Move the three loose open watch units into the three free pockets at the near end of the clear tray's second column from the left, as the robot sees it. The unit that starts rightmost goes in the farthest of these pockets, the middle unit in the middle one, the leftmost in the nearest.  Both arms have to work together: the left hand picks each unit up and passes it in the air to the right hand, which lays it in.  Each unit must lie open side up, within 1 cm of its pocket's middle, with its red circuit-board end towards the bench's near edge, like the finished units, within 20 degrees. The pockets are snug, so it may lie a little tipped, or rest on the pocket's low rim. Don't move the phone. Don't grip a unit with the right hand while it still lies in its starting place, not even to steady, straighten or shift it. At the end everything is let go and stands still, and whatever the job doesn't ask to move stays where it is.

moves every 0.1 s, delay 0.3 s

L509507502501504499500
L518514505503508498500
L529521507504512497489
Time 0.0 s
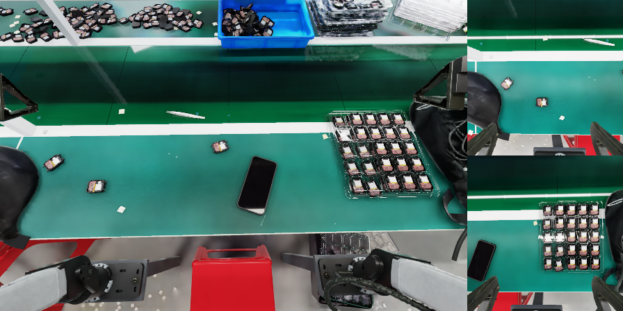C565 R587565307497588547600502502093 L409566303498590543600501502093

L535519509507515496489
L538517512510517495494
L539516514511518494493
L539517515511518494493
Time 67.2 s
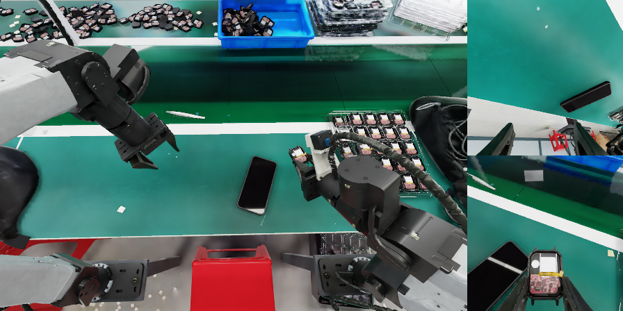C565 R545612300473557578592493538036 L462608298532594487576482563061

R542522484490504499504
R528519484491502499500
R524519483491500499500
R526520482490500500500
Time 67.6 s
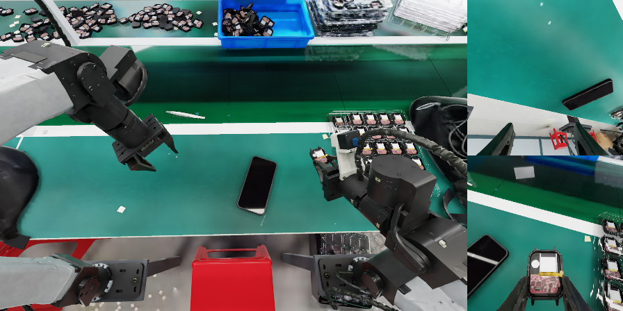C565 R558613299480559578595494529036 L462608297533594487576482562061

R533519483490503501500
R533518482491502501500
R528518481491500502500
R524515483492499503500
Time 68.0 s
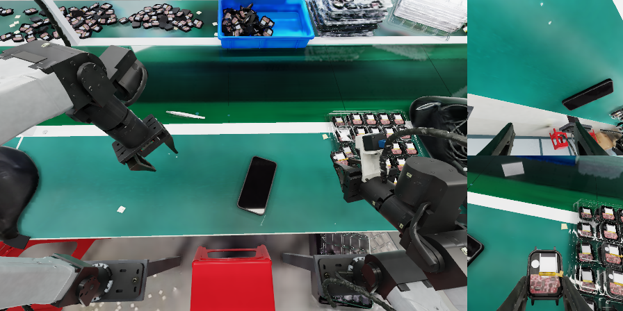C565 R573615298490562578598494518036 L462608297533594487576482562061

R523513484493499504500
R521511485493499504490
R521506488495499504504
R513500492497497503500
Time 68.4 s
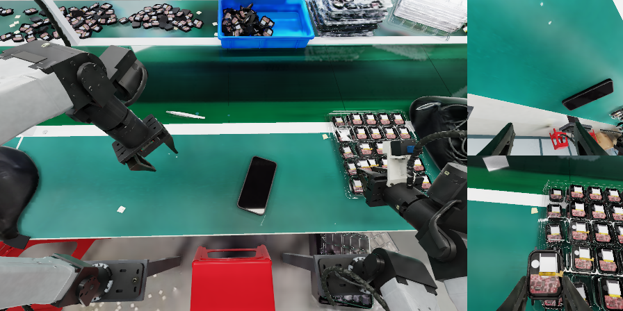C565 R586619294496567574599495509036 L462608297533594487576482562061

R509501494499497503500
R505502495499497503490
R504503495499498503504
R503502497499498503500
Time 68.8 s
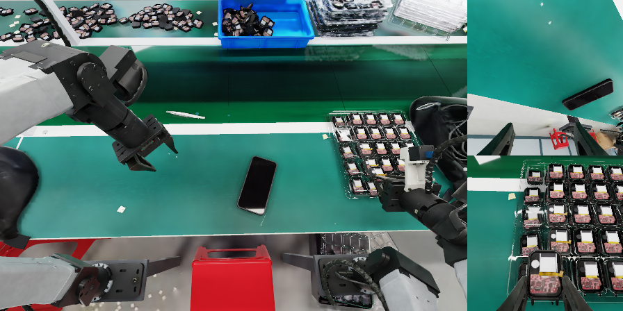C565 R595621291500571571600497504036 L462608297533594487576482562061

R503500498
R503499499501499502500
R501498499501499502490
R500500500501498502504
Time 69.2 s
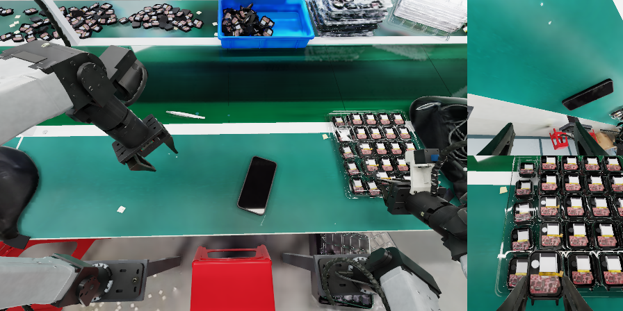C565 R599623289500573569600498503036 L462608297533594487576482562061

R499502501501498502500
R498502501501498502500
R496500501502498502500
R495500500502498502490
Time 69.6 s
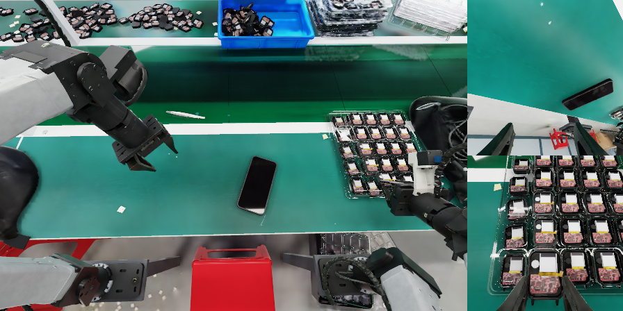C565 R601624288501573568600498502036 L462608297533594487576482562061

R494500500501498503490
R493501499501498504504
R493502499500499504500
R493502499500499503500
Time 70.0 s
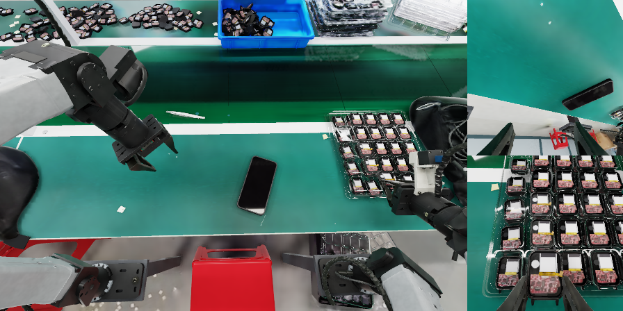C565 R602624289501573569600496502036 L462608297533594487576482562061

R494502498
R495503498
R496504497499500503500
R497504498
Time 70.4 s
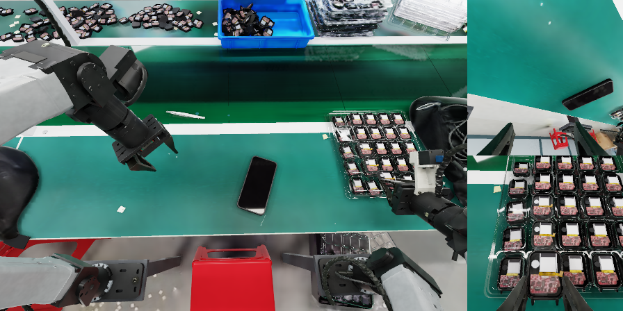C565 R601623289500572570600497503036 L462608297533594487576482562061

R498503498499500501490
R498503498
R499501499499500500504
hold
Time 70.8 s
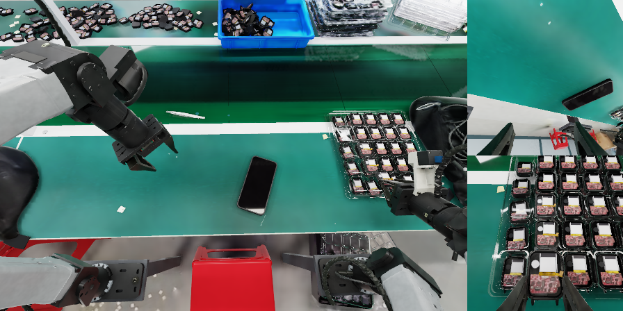C565 R600624289498572569600499504036 L462608297533594487576482562061

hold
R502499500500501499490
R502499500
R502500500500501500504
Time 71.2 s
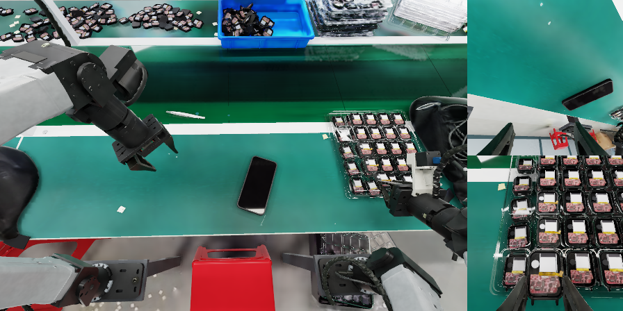C565 R600624289497572569600500504036 L462608297533594487576482562061

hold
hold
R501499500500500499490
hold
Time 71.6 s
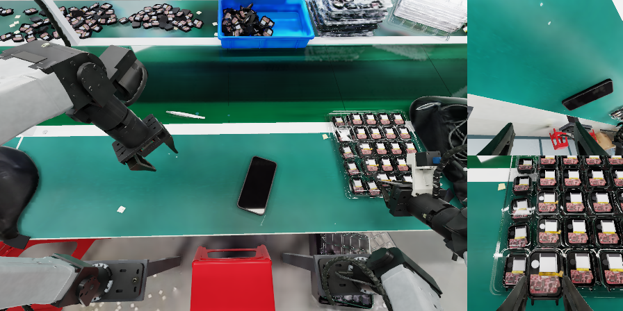C565 R600624289497573569600500504036 L462608297533594487576482562061

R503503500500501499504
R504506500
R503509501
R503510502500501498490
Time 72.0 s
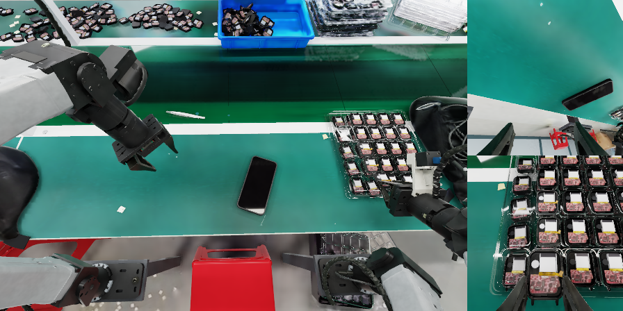C565 R600625288498573569600500503036 L462608297533594487576482562061

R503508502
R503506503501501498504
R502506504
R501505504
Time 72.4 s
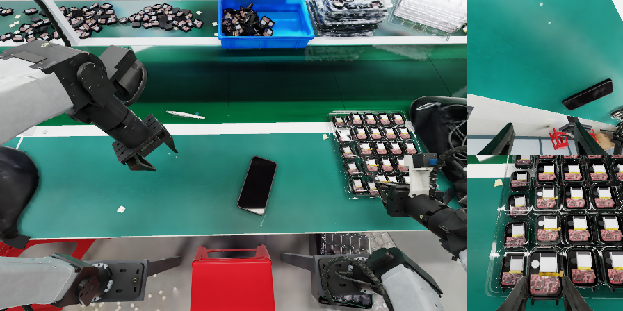C565 R600627288498573568600500502036 L462608297533594487576482562061

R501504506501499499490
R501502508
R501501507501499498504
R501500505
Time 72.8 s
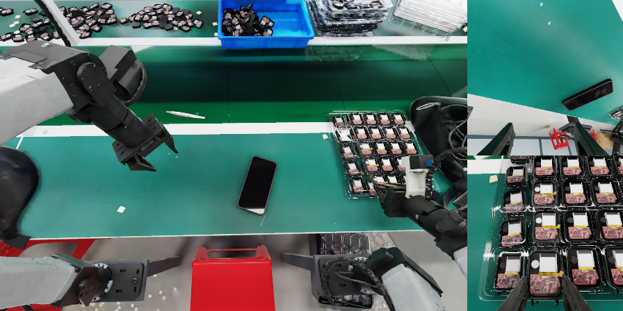C565 R600629289499573568600500501036 L462608297533594487576482562061

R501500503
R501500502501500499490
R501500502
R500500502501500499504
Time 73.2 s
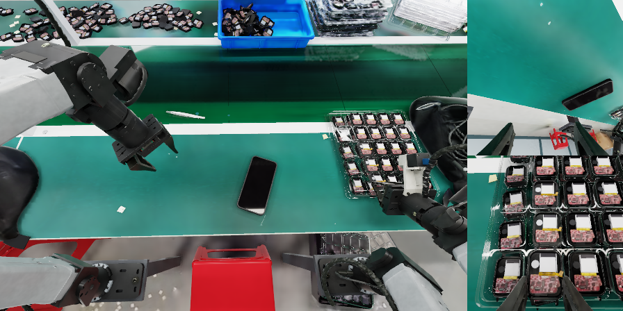C565 R600630290498574568600500502036 L462608297533594487576482562061

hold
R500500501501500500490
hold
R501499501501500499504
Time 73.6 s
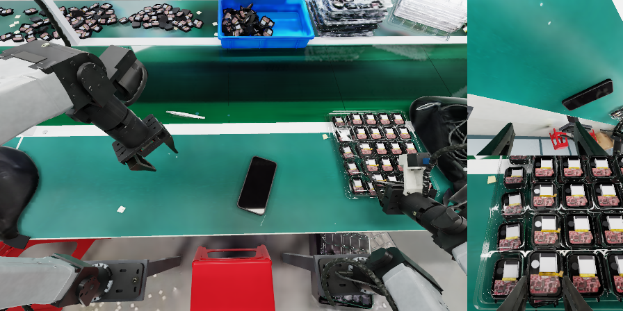C565 R600630290499573568600500502036 L462608297533594487576482562061

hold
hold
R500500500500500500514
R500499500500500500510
